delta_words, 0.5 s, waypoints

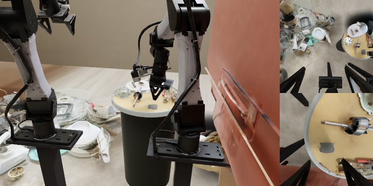R 66 340 814, -14 99 0, 8 1 100, 75. L -316 83 845, 6 86 50, 99 2 -15, 92. Camera 404, 0 38 92, 100 0 0

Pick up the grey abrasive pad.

R left 1 down 55 cw 2 close 1
